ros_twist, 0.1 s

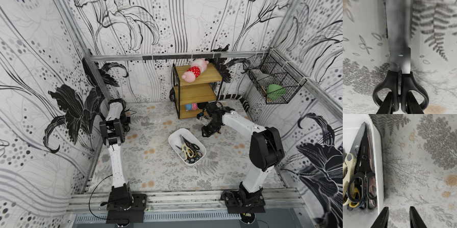R 339 -153 114, 11 22 -97, 56 -82 -12, 30. L 463 404 27, -11 7 -99, 21 -97 -9, 16. Camera -128 55 874, 65 0 -76, -2 -100 -3

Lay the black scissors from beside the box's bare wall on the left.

right_twist: {linear: {x: 0.000, y: 0.000, z: 0.000}, angular: {x: 0.00, y: 0.00, z: 0.00}}
right_gripper: {position: 0.029}
left_twist: {linear: {x: 0.000, y: 0.000, z: 0.000}, angular: {x: 0.00, y: 0.00, z: 0.00}}
left_gripper: {position: 0.029}
